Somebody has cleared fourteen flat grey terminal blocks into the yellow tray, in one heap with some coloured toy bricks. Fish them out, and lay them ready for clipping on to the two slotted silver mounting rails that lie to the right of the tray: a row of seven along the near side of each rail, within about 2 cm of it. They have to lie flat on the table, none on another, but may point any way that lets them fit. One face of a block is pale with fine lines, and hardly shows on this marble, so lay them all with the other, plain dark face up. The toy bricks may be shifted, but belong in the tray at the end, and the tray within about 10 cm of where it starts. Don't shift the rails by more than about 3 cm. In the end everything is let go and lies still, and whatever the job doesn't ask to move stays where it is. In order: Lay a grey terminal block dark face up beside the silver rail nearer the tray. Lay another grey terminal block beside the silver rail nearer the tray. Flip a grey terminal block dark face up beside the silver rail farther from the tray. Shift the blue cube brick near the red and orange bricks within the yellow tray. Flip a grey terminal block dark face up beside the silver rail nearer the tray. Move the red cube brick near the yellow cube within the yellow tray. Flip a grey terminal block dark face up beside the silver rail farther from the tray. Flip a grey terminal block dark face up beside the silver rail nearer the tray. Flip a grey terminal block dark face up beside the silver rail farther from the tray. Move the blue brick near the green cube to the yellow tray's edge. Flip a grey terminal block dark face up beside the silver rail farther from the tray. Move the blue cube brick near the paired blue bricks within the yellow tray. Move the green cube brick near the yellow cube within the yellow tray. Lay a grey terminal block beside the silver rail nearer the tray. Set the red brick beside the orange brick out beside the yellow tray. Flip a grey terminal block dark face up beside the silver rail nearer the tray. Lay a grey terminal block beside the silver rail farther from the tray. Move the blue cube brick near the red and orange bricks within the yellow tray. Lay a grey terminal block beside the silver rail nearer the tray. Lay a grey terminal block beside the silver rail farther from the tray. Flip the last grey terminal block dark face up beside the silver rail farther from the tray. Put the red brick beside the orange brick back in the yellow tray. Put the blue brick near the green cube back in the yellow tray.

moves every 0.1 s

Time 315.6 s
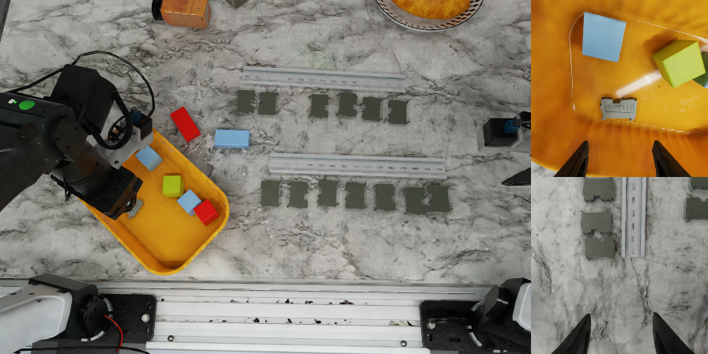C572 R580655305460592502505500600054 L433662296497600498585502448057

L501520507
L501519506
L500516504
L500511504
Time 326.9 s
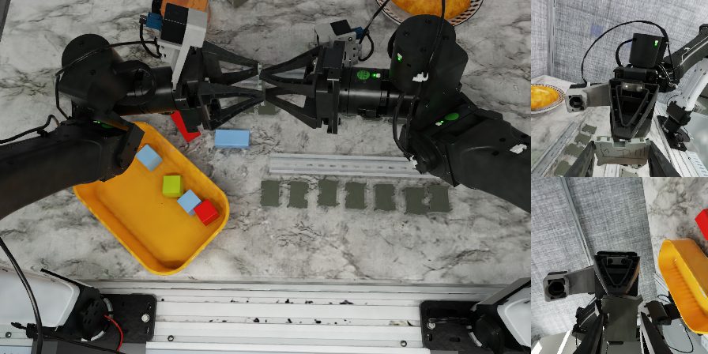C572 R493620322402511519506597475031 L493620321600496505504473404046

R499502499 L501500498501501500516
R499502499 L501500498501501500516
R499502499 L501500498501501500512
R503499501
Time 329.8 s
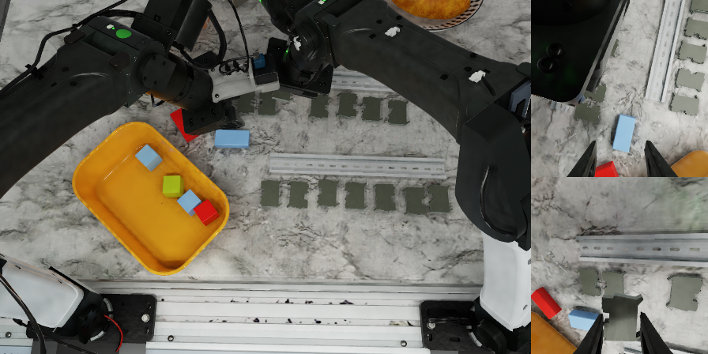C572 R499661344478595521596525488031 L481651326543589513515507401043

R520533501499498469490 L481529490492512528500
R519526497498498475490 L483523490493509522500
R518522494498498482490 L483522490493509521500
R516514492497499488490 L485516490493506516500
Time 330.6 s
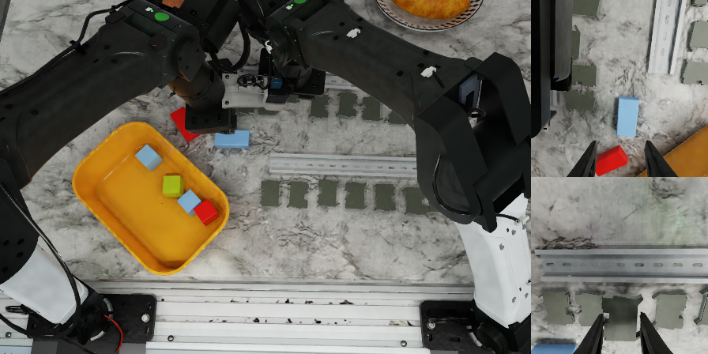C572 R502668346497597522599505488031 L477657327521597507501507400043

R509509490496499494490 L494507491495500504500
R507508491497499495490 L496506492495500503500
R505507493497499496490 L497505494497500502500
R504506495498499497490 L499503496
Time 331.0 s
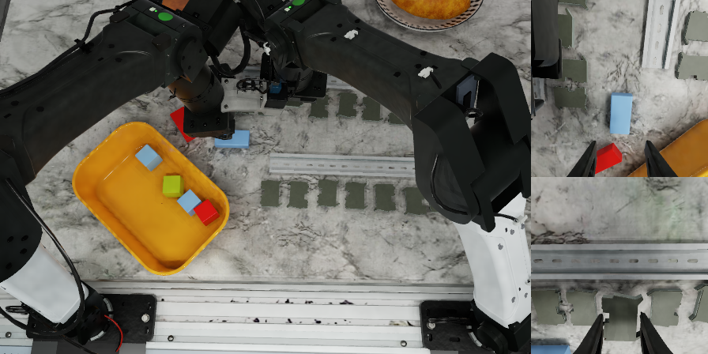C572 R503669344500598520599502489031 L476659325519598503500503400043

R503505496
R502502498
hold
hold
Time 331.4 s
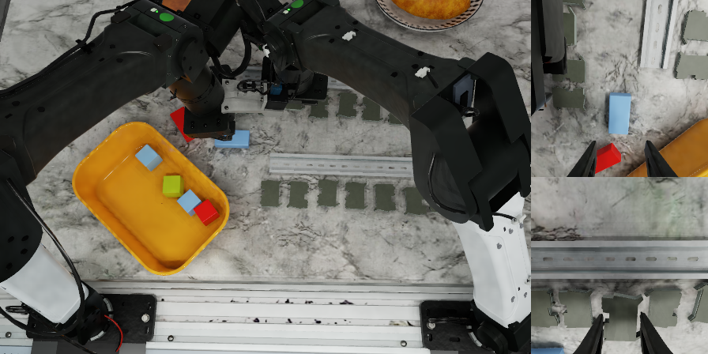C572 R504670344502598519599500490031 L476659324518598503500503400043

hold
R499502500 L485501505500499500528
R499504500 L471502509500499500528
R499504501 L468502509499499500516
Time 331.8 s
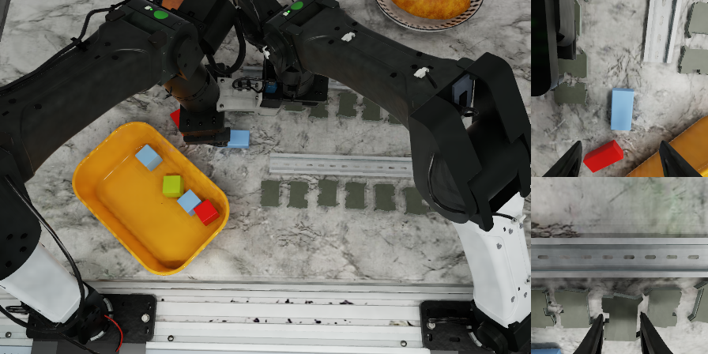C572 R504671343503598518599499490031 L472659326518598503501503400070

R499505501 L468502508498492502500
R497506503 L476499505498486504500
R497509503 L478499503497481506500
R497511503 L475499504497476507500
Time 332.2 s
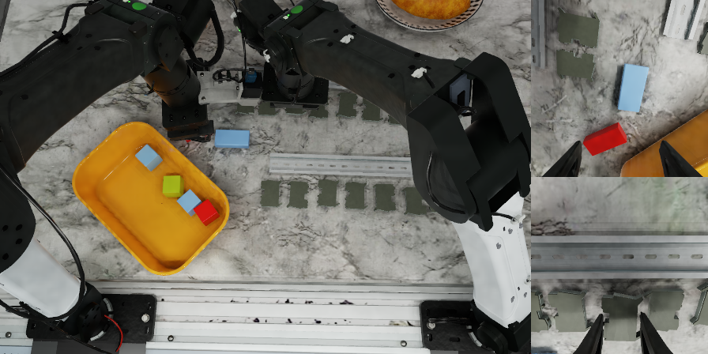C572 R504673342503598518599499490031 L465660328513599503512501401070

R497509503 L473499507497473507500
R497506503 L472499509497472508500
R496502504501500502514 L475503510497472508500
R497501504501500502507 L477507510496472508500
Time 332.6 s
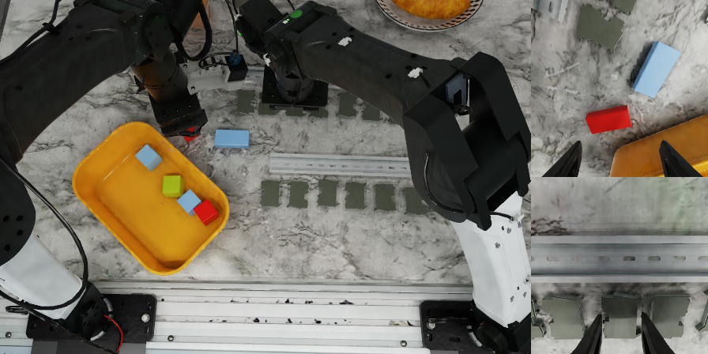C572 R504674343503598518599499490037 L459660330506600502536500407070

R497494503 L483511509497476507500
R498488501 L488513509498481506500
R498474500 L492508507499487504500
R497460499 L495503506500492502500
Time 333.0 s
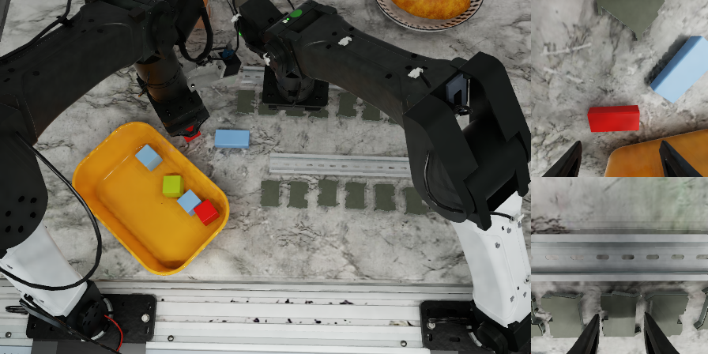C572 R505673342503598517599498490038 L456664331500600499551499414070

R502454498 L496499506501495501500
R508455496502500502500 L496498506502496500500
R523460492 L496498505501497500500
R534463491502501502500 L496499504501497500500
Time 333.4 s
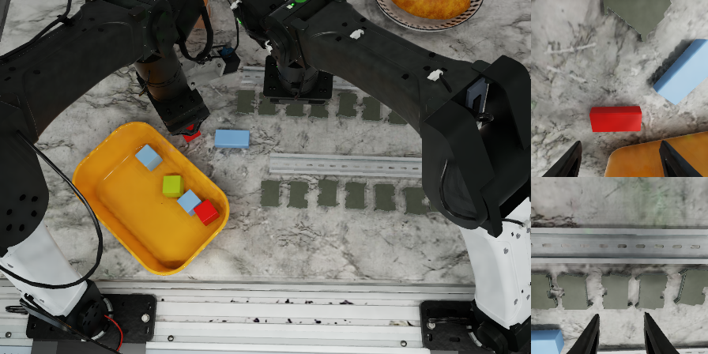C572 R507665340503598517600498491038 L456664332499600500553500415070

R538470491502501502500 L497499504
R542474496502501503500 L498499503
R541477498503501504500 L499499502
R542478496503500504500
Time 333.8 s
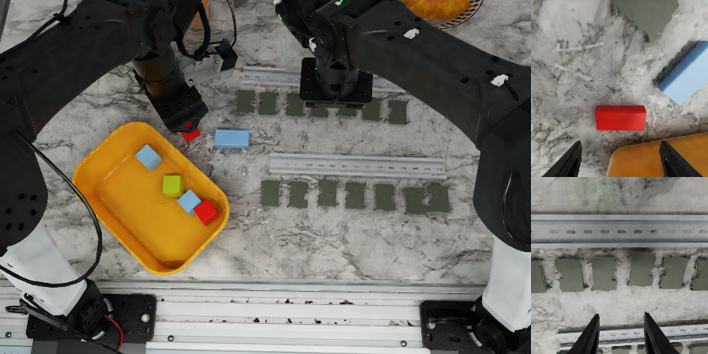C572 R521661336506599516599496489038 L455664333499600500554501416070

R527479499504499505500
R526478500504499505500
R528479499504499505500
R537480495503499505500
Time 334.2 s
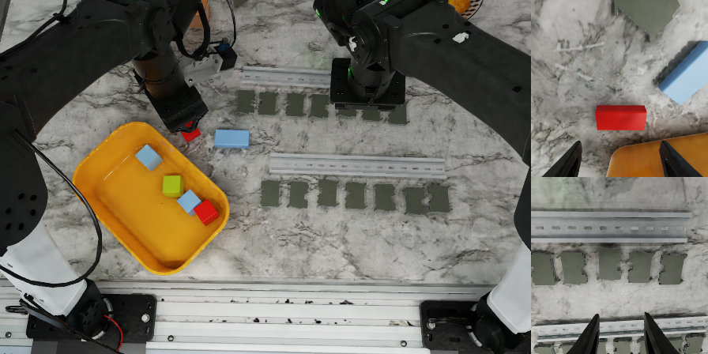C572 R532658333506599516599496490038 L455664333499600500554501416070

R529481498503500505500
R528480499504499505500
R529482497503498505500
R536483493502498504500
